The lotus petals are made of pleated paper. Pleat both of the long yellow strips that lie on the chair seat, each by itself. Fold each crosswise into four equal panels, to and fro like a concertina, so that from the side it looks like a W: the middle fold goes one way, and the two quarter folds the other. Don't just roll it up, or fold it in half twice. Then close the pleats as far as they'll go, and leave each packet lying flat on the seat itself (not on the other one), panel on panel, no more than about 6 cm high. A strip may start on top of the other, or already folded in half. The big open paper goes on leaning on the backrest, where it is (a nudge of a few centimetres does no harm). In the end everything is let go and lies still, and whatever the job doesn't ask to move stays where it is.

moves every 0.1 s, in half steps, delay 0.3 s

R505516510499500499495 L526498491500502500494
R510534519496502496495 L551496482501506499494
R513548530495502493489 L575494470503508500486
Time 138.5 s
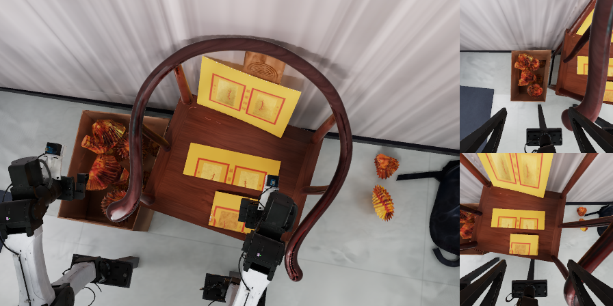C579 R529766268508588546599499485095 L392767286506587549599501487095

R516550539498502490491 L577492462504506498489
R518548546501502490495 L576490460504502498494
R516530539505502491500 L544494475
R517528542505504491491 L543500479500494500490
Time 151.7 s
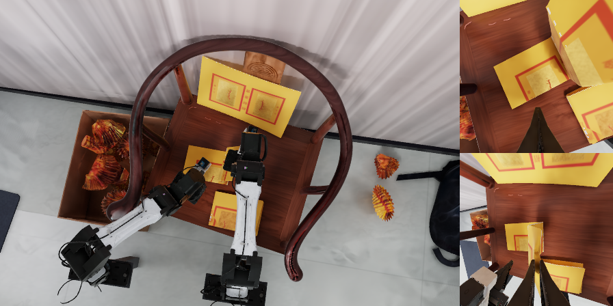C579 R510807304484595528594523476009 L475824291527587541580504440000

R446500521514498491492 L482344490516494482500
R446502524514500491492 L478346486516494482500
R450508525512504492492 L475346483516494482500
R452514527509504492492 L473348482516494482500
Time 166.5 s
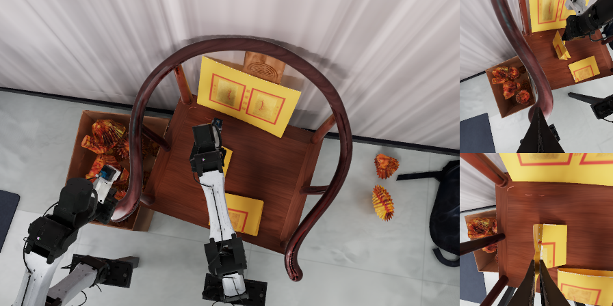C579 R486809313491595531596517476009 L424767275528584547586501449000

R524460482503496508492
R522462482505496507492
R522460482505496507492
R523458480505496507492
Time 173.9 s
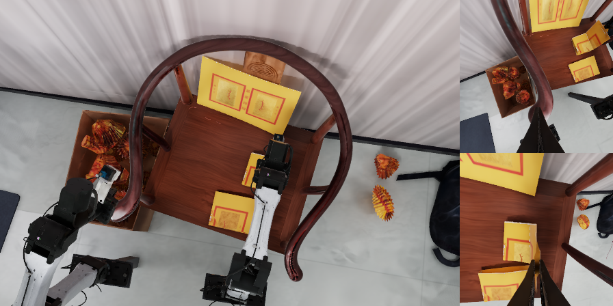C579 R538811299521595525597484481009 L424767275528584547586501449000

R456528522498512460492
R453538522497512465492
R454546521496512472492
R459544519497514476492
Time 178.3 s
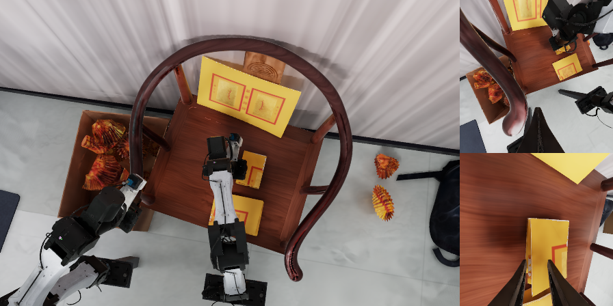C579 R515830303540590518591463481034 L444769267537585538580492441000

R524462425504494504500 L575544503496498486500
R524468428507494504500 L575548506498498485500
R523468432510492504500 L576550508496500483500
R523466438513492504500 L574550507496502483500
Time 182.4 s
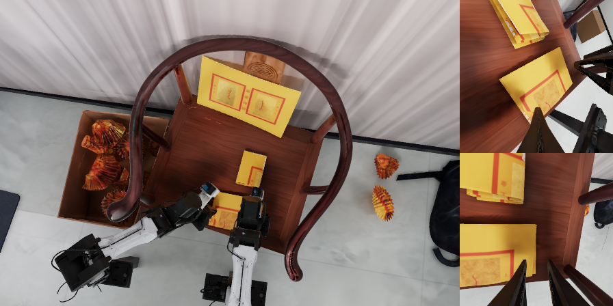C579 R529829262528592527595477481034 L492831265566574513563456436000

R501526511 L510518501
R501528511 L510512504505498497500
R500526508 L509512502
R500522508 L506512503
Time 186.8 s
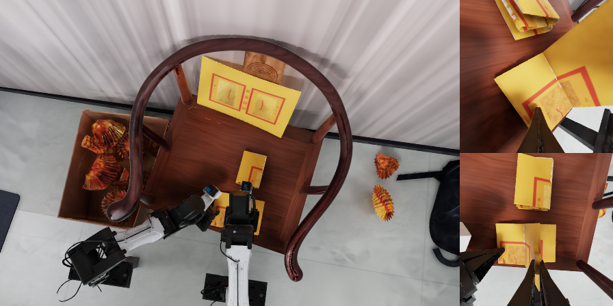C579 R514817265510595529598495482008 L494840265566574514563456436000

R455486503506502527493 L496506499
R462490504506502524493 L496506496
R466494502507502522493 L497506495
R469496502505502521493 L496506496
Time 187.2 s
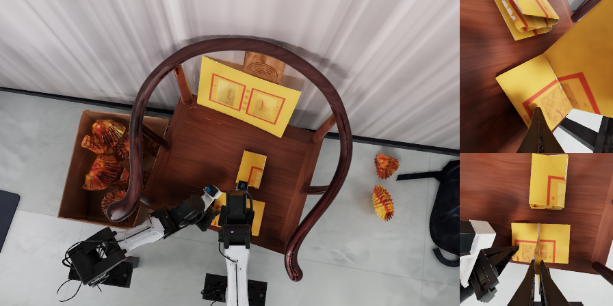C579 R509817266500595531598506481008 L494840265566574514563456436000

R469496502505502521493 L496506496
R470496503505502521493 L496506496
R476496500504502517493 L496506496
R482492500505502512493 L496506496
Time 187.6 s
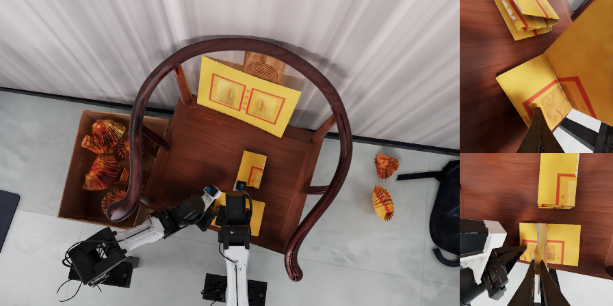C579 R505818267493594532597513481008 L494840265566574514563456436000

R487490499503502508493 L496506496
R490488499502500507493 L496506496
R491488498503500505493 L494506497
R491488498503500505493 L494506497
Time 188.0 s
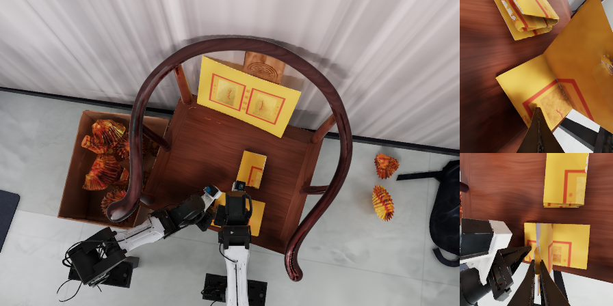C579 R504819267489594533596518481008 L494840265566574514563456436000

R491488498503500505493 L496506496
R493490499 L496506496
R494494500 L496506496
R494494500 L494506497
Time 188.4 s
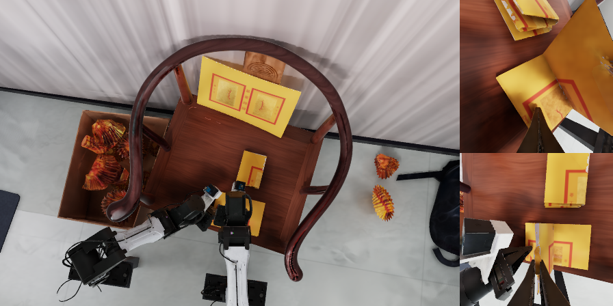C579 R503818267488593534596519481008 L494840265566573514562455436000

R494494500 L494508497
R494494500 L494508497
R496496502 L496508496
R496496502 L496508496
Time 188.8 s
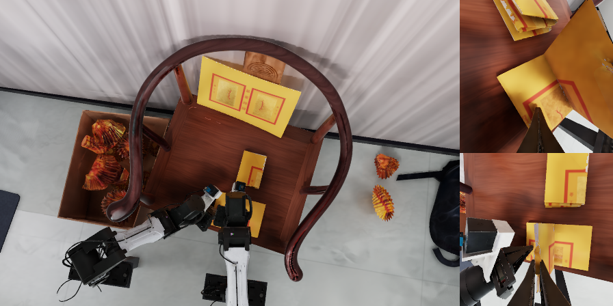C579 R503818267488593534596520480008 L494840265567573514562455436000

R496496502 L494508497
R496496502 L494508497
R497496503 L494508497
R497496503 L494508497
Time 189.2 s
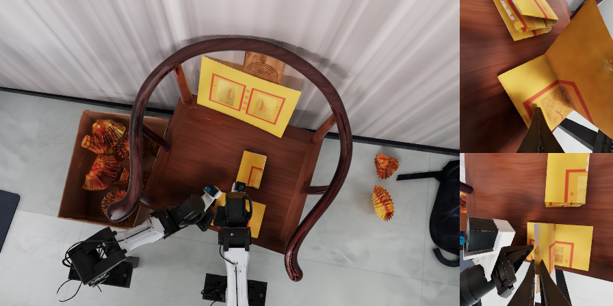C579 R503818267488593534596520480008 L494840265567573514562455436000

R497496503 L494508497
R499496501 L494508497
L496508496
L494508497
L494508497
L494508497
L494508497
L494508497
R501502501 L475492501500498506500
R503506500 L456474504502496510500
R501506501 L438454504503496511500
R504510504500502494493 L430432507506494514500
R509514505498502490493 L441410512510496507500
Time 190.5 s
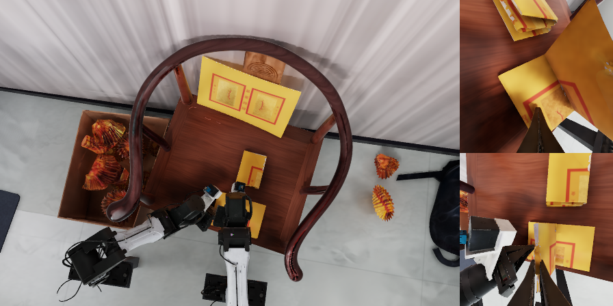C579 R502817266485593534596522481008 L493839264566574514563455436000

R509516508498502485493 L457388515516498501500
R510518509496504480493 L460386512516498501500
R511520512496506478493 L464388511516498501500
R512524513496508472493 L468380512514498499500
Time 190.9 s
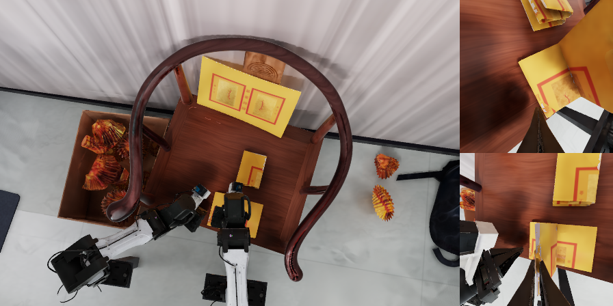C579 R499817266482592534596524484008 L481834264557580516570462439000

R512528516497510470492 L471374514515498498500
R514530518498510469493 L471374514515496498500
R514532520498510466492 L469374510517496499500
R513532525499512465493 L468374506516496501500
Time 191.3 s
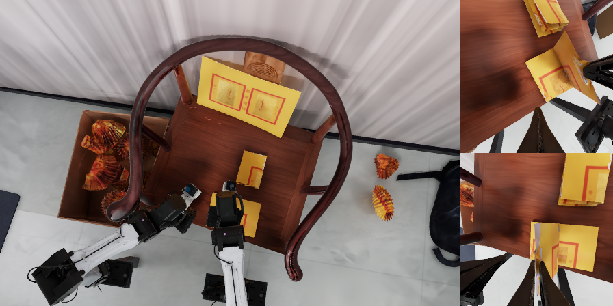C579 R496818266486594532597519487008 L473822264552583520573468440000

R511530526501512463493 L468376506516496501500
R516532527502512464493 L468374506516496501500
R519532527504512466493 L465374503516496501500
R519532527505512467493 L463376502516496501500
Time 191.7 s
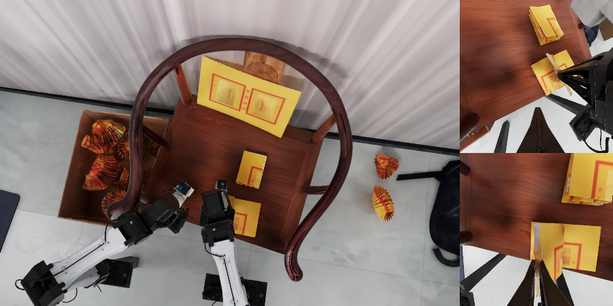C579 R492822267495596528599508488008 L469809265548584524576474441000

R520532526507510468493 L459374501516496501500
R520530526507510471493 L455374503517496502500
R523528526507510474493 L453378501516496501500
R525520523507510477526 L445384502516496501500
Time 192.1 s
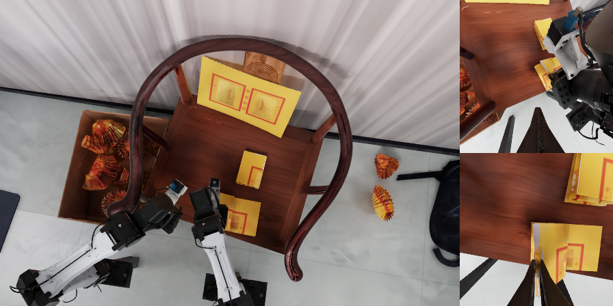C579 R490826268504596526599499488008 L464796265543586528579480442000

R527514521509508481527 L436390502516496501500
R528508520508508483520 L434394502517496502500
R532520518508510488500 L424402504517496502500
R536530516507512493500 L415412508517498502500
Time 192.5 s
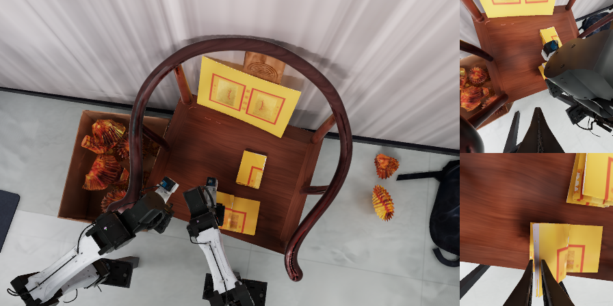C579 R489828269509596526599494488033 L458783267538587533581485444000

R539540513507514495500 L413422508517498502500
R539548505503514497500 L411434509518500500500
R533546502503512497500 L418442507520502499500
R527540506504510498500 L427448507518504498500
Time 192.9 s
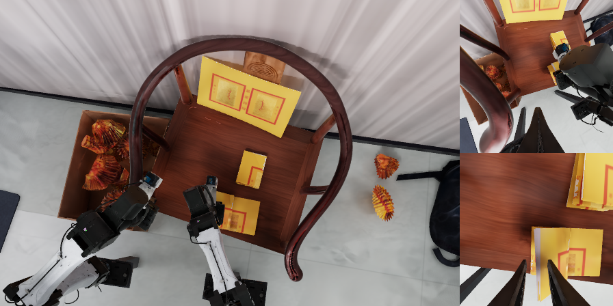C579 R490829271507595529599497486034 L446775270531587537585492447000

R527536506503510497500 L451452501517506496500
R529532504503510494500 L465456501515508495500
R529528504502508491500 L474454499515510492500
R530530500501508490500 L476452500516508491500
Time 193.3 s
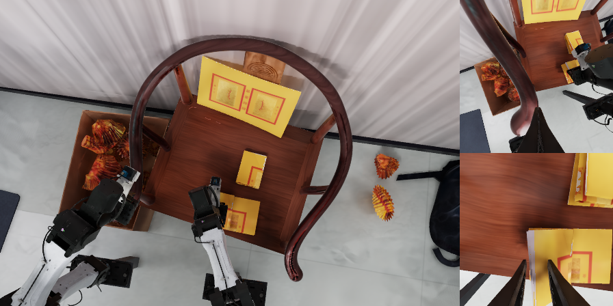C579 R490832271503595530599502484034 L433773273524588541587498451000

R531530498499508489500 L481450497518508489500
R532530497498508487500 L487448496519508488500
R532530497498508487500 L490448496519508488500
R534530495498508487500 L490450496519508488500
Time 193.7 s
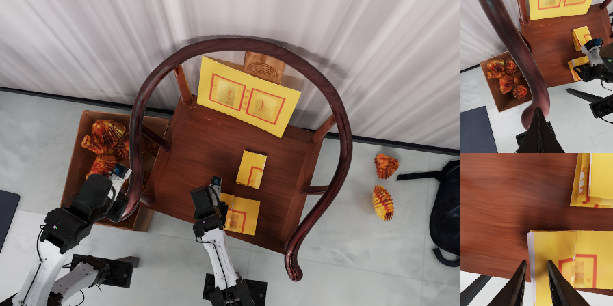C579 R490833272502595531599504483034 L427773275522589540587501451000

R534532495498508487500 L491450498518506489500
R534532495498508487500 L493452496518506489500
R530526497498508487500 L500452494518506489500
R526516501501506487500 L505452494519506488500
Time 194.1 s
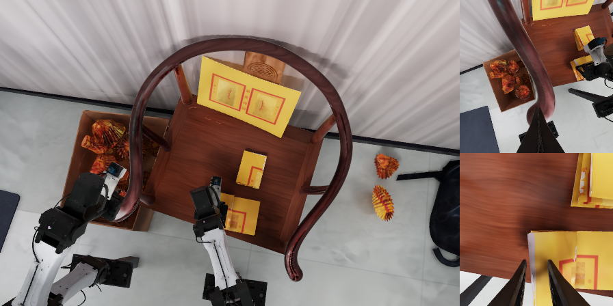C579 R490833272502595531598504483034 L424773275522588541587501451000

R526516501501506487500 L507450493519506488500
R523514499499506489500 L507452493519506488500
R517510499500504492500 L508452494518506486500
R510502501 L508456497516504488500
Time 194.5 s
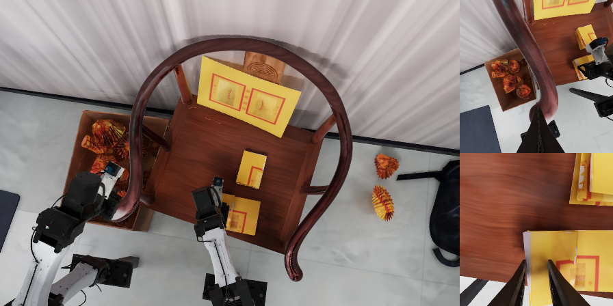C579 R492835271504595531598502482034 L423772275521589541587502451000

R504500501 L507468501512504492500
L506488505505502497500
L505500507
L503502505
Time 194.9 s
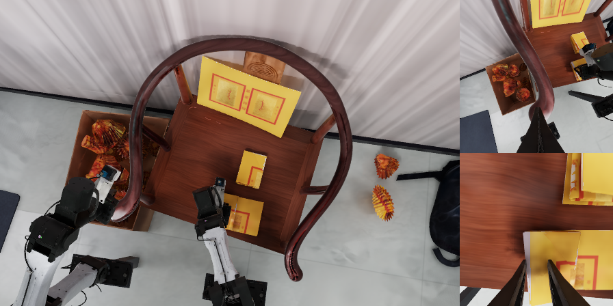C579 R494836271508595531598498480034 L423767274527584547586501449000

L503502505
L502504504
L500504503
hold
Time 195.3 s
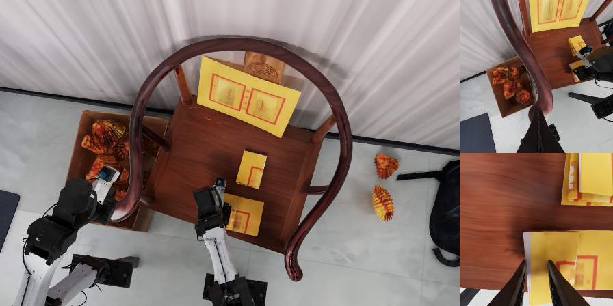C579 R494836271508595531598498480034 L424766274527584548586501448000

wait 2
R499474499499500499500
R499448499498500496500
R519416493498500490500
R542390492501500487500
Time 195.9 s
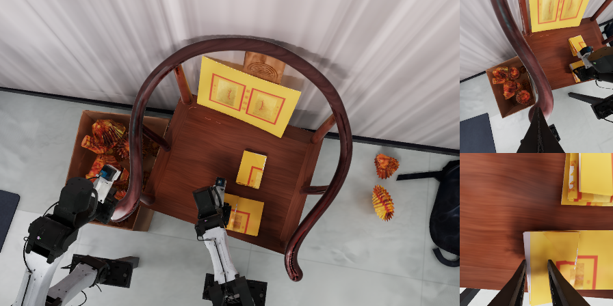C579 R494837271509595530598498480034 L424766275527584547586501448000

R567408479501500484500
R587440468496498483500
R590470460492496482500
R587486460492494482500
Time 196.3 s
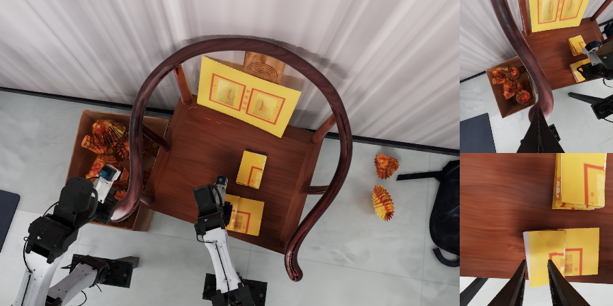C579 R498824272512594531597495477034 L424766275527584547586501448000

R585494458492490482500
R583498461493490483500
R579508469495490485500
R568516475496488486500
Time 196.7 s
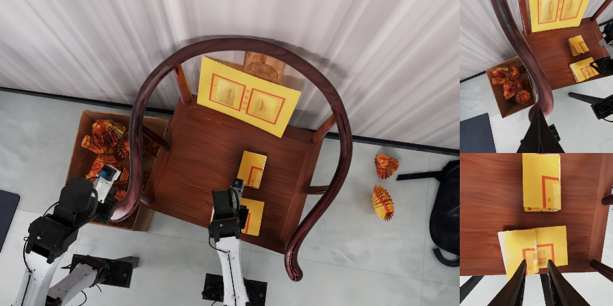C579 R513822267519594528596488474034 L424766275527584547586501448000

R559520483498488487500
R545512495502488489500
R529510504507488490500
R515512510508488491500
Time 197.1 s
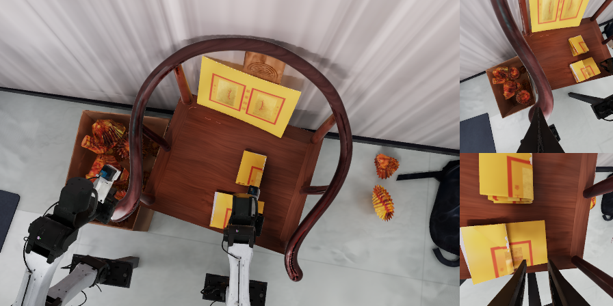C579 R525826260525594522595481475034 L424766275527584547586501448000

R509512511507492493500
R508510512508494494500
R509508514508496494500
R509510511505496494500
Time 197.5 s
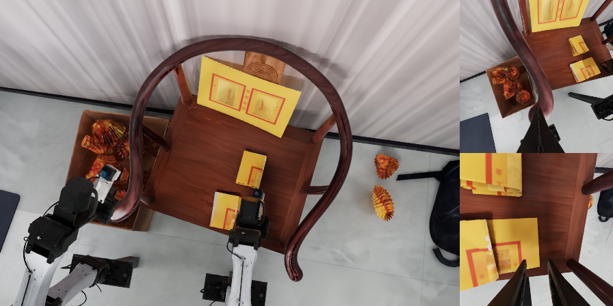C579 R528830259526594522595478478034 L424766275527584547586501448000

R509510508503496494500
R509512508503496494500
R507508507503498494500
R505502507
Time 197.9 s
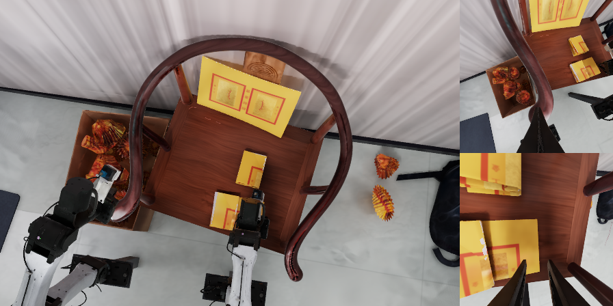C579 R529832260528593524595477479034 L424766275527584547586501448000

R503496508
R503496508
R502496507
R500496506
